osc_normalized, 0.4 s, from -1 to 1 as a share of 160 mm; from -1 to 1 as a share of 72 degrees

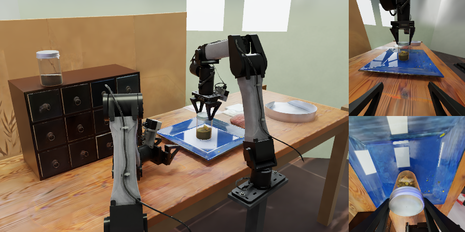R 343 -353 113, -1 1 -100, -100 9 1, 65. L 311 -129 68, 6 -100 -2, -100 -6 2, 91. Camera -430 494 559, 70 -62 -37, -66 -75 0

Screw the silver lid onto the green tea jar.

[0.000, 0.000, 0.001, -0.003, -0.001, 0.001, 0.47, 0.006, -0.001, 0.012, -0.004, -0.006, 0.004, -1.00]
